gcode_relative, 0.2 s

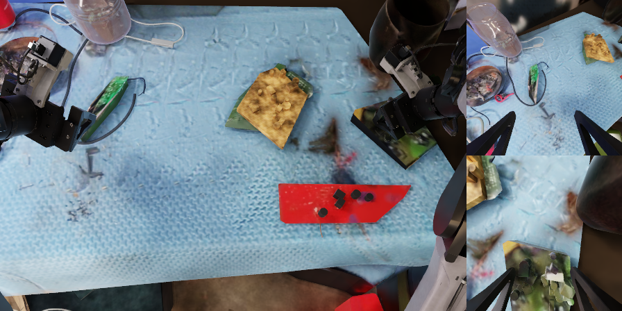R 486 -324 49, 39 28 -87, 56 -83 -2, 84. L 409 260 171, 59 -36 -72, -50 -87 3, 91. Camera -2 6 847, 44 -2 -90, 0 -100 2

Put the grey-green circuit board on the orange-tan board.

T1 G91 G1 X0.0 Y0.9 Z0.0 A-0.1 B-0.1 C0.2 S42.1
T2 G91 G1 X-0.6 Y0.2 Z0.5 A0.0 B0.0 C0.0 S91.7
